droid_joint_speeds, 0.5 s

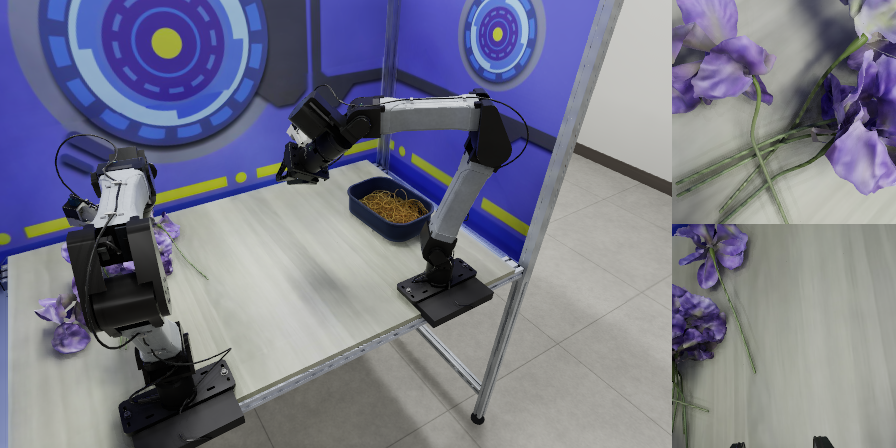R joints 56 74 70 -42 17 60, 241 -38 259, 62 39 -68, 0 -87 -50, 29. L joints -11 62 57 -61 -23 -57, 247 330 190, 44 32 -84, 75 -65 14, 22. Camera -581 316 765, 70 -41 -58, -51 -86 0

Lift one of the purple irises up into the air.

[0.24, 0.27, -0.01, 0.41, 0.16, 0.20, 0.70, -0.10, 0.08, -0.14, 0.05, -0.15, -0.52, 0.77]
